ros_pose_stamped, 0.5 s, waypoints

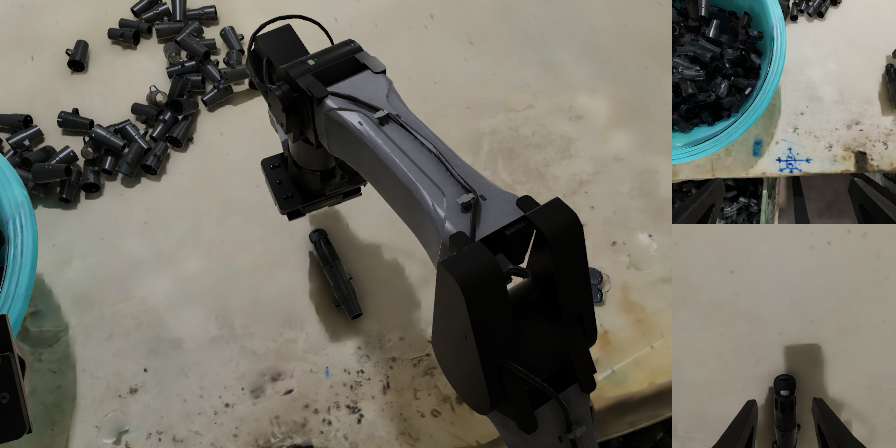R 496 -61 68, 16 3 -99, 12 -99 -1, 40. L 283 233 310, 48 1 -88, -1 -100 -2, 92. Camera 107 23 700, 48 -14 -86, -28 -96 0
right_pose: {position: {x: 0.4959, y: -0.0609, z: 0.0677}, orientation: {x: -0.995, y: -0.061, z: -0.083, w: 0.010}}
right_gripper: {position: 0.0396}
left_pose: {position: {x: 0.2833, y: 0.2331, z: 0.3099}, orientation: {x: -0.969, y: 0.009, z: -0.248, w: 0.006}}
left_gripper: {position: 0.0920}

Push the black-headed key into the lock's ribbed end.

right_pose: {position: {x: 0.4978, y: -0.0614, z: 0.0717}, orientation: {x: -0.995, y: -0.062, z: -0.081, w: 0.004}}
right_gripper: {position: 0.0401}
left_pose: {position: {x: 0.2831, y: 0.2331, z: 0.3101}, orientation: {x: -0.969, y: 0.009, z: -0.248, w: 0.006}}
